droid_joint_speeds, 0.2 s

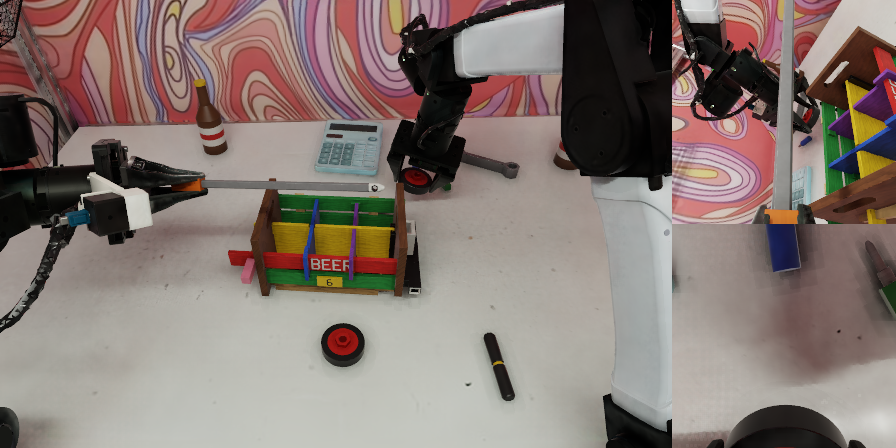R joints 18 124 101 -51 -2 37, 453 -150 55, 23 11 -97, -30 -94 -18, 54. L joints -3 65 29 13 67 87, 261 134 202, 30 -94 -14, -42 0 -91, 14. Camera -127 -34 495, 74 2 -68, 0 -100 -3

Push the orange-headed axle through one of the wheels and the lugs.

[-0.11, -0.52, -0.63, 0.63, -0.47, 0.15, 0.86, 0.00, 0.00, 0.00, 0.00, 0.00, 0.00, 1.00]
